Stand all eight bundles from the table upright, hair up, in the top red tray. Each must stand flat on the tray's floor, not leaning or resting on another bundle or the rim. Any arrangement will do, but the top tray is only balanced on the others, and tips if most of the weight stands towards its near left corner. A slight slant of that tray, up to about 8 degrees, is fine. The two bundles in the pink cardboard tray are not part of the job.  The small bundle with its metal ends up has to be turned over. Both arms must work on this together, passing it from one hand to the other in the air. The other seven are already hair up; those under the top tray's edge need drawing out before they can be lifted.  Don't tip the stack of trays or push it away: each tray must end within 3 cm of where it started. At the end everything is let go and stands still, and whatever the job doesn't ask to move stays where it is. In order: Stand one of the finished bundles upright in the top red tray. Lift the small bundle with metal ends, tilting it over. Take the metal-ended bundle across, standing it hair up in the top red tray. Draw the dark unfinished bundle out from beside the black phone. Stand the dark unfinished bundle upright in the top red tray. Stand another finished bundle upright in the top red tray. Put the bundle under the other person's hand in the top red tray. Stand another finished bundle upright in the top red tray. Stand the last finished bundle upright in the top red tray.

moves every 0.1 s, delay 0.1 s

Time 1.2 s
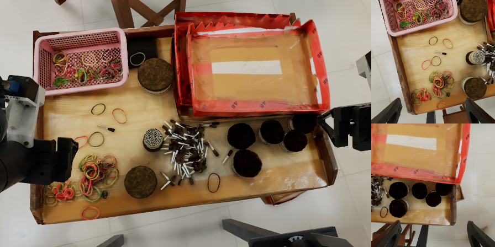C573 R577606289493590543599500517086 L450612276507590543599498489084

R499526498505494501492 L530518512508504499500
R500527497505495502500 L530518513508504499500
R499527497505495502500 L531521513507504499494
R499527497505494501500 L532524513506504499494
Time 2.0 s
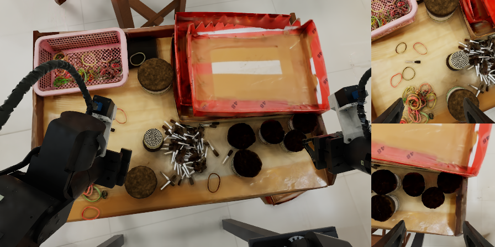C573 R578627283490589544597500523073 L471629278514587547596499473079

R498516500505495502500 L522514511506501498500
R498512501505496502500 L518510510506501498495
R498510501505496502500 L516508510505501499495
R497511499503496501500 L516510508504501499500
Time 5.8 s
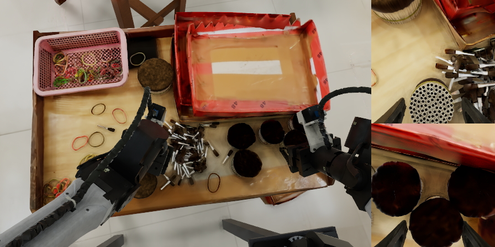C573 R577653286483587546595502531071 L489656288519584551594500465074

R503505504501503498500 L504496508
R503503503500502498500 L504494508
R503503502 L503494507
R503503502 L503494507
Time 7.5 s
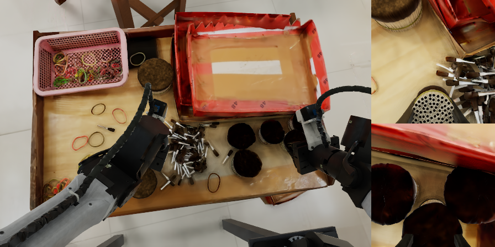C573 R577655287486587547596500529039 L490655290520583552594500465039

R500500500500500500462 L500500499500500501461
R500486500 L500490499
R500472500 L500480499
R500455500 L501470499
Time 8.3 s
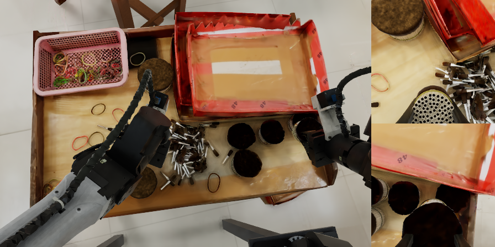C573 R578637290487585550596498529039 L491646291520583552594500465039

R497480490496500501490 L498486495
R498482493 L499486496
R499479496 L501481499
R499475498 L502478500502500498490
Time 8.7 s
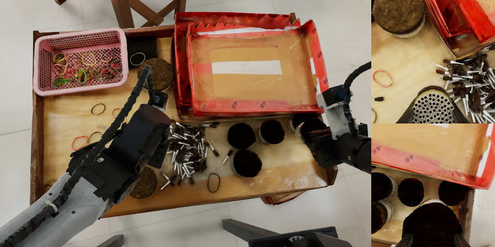C573 R577633288486587546596500529039 L490644290518585550594501465039

R500476499 L502477501503500498490
R500479499 L502479500503500498490
R500486497 L501484499502500498490
R500490498 L501487499
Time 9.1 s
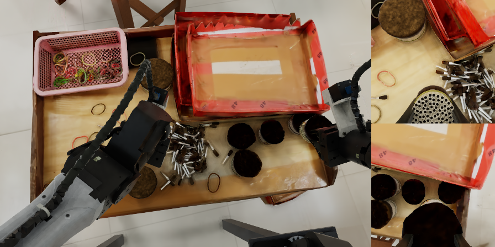C573 R577628288486588546596500529039 L490641290518585550594500465039

R500491499 L501488500502500498490
R500490500 L502488501503500498490
R500490501 L502487501503500498490
R501490501 L502488501503500498490
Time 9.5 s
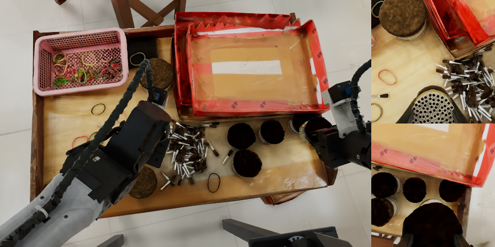C573 R577628287485588545596501529039 L490640290518585550594501465039

R501491502 L502492501
R500494501 L501497500
hold
hold
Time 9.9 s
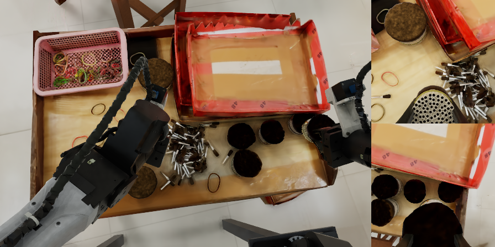C573 R577626288486587547596500529039 L490637290520583552594500465039

hold
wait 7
L502487500497499496490
L504472500493499491490
L506460501492499488490
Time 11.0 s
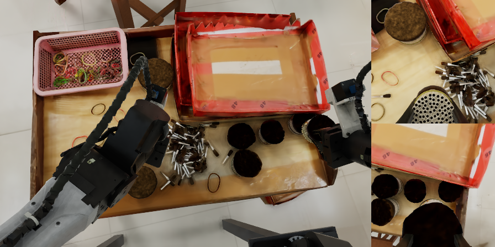C573 R577626287486587547596500529039 L491636290520584551594499465039

L506459501489498484490
L506466495485498482490
R495500515 L508476492482498482490
R490500529500501500490 L510481490481499481490
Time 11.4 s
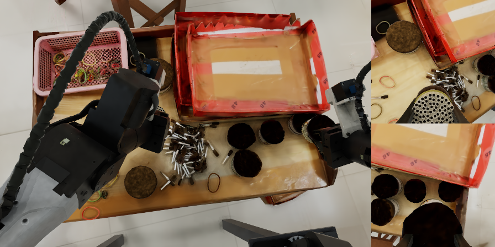C573 R577625287486587547596500529039 L493622293533583546593481468039

R491500531 L510489491484499485490
R493501536500504500490 L511491492483500485490
R493500538501505500490 L513491494482500485490
R494500534501504500490 L511493497484499487490
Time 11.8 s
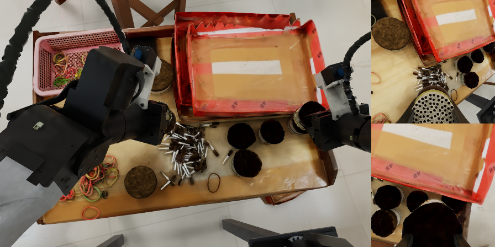C573 R573625296485588546595501530039 L496615292546581536588463472039

R492501537502504500490 L512490497484499485490
R492501539501504499490 L513489496483499484490
R492501534501503499490 L512491497485499486490
R492502537501504499490 L513488498485499485490
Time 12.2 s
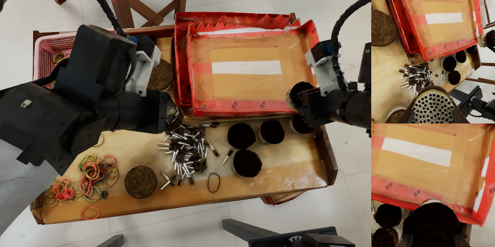C573 R569625307486588546596501529039 L499610293557577528582448479039

R492502538501504500490 L514487497484500484490
R493502534501503500490 L512489498485500486490
R492503536501503500490 L512487499485499485490
R491504537500504499490 L514486498483499483490
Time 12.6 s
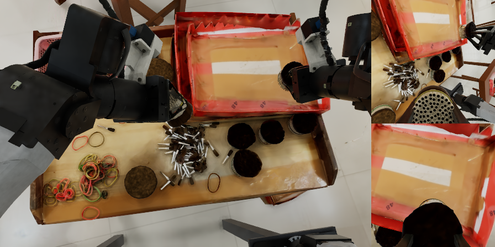C573 R566624318486587547596501527039 L503605293567572521575435486039

R492503533500503499490 L512488498485500485490
R491505535500503499490 L513486500484500484490
R492506535499503499490 L514484499484500483490
R493506531499503499490 L512486500485500485490
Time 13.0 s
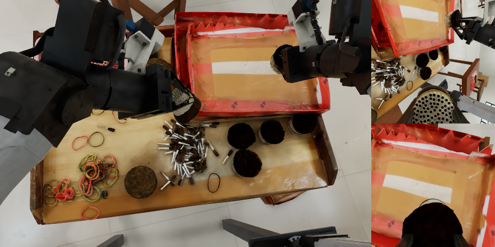C573 R562623329487587548597500526039 L506599293576564515565424495039

R492509531498503499490 L513484500485500484490
R491510531497503499490 L514481502485499482490
R492509528498503499490 L512484503487500484490
R491514530497503499490 L513481505486500482490
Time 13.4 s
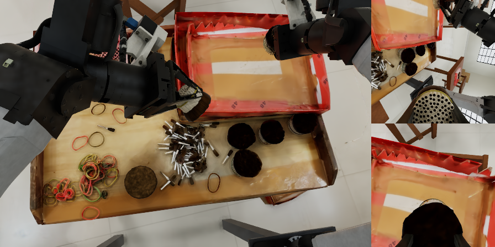C573 R558622340487586550597500524039 L509594293584554509554416506039

R491518530496503499490 L515478506485500481490
R494517525497502499490 L512482506488500484490
R496527516497502499490 L513479505487500482490
R499535508496502499490 L514477505486500481490
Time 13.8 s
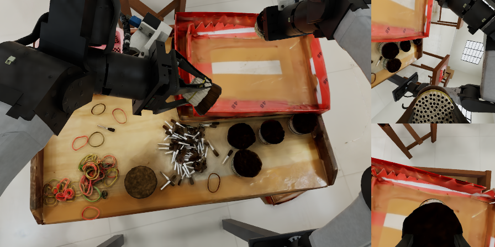C573 R554624350488586550597500523039 L513589293591542506541410516039

R500531508497502499490 L511483504488500484490
R500536506498501499490 L511484503488501485490
R501535504 L510483502489501485490
R501534503 L510482501490501485490
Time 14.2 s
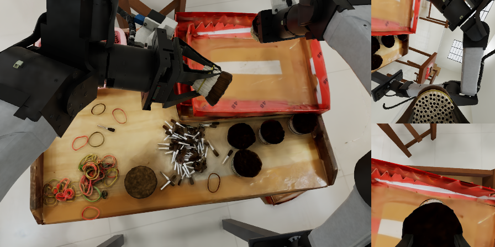C573 R554630351488587549598501522039 L516583295596529505527408527039

R501530503 L508486499492502488490
R501528502 L507483498494502489490
R502526501 L507482498495502489490
R502526500 L507484497496502490490
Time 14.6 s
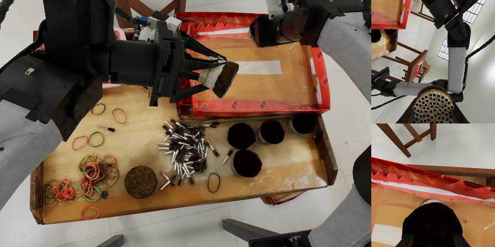C573 R554634352488586549598501522039 L518580297598520505517408536039

R502526500497501499490 L507485496496502490490
R502526499497501499490 L507484495496502491490
R502527499497501498490 L506484495496502491490
R502525498497500498490 L504486495498502493490
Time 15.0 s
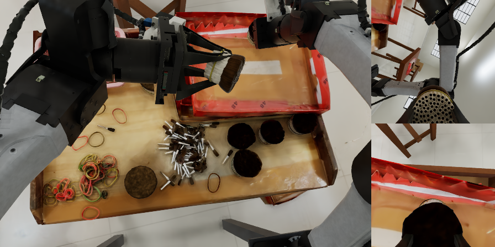C573 R554636353488586550598501522039 L519578298599512505509409541039

R502523498497500498490 L503490495500502495490
R502521497497500499490 L502493494501503497490
R502520497497500499490 L501496494501503498490
R502520497497500499490 L501498494501503498490
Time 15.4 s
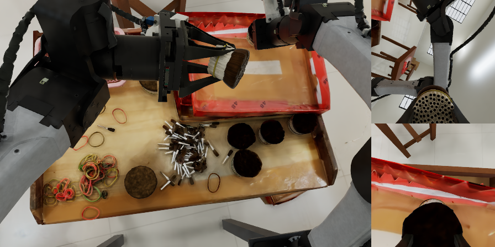C573 R554637353488586550598501522039 L520575298600508505505410543039

R502517497497500499490 L501498494501502498490
R502511498 L501499495
R501503500 L501498496
R501499501 L500496497
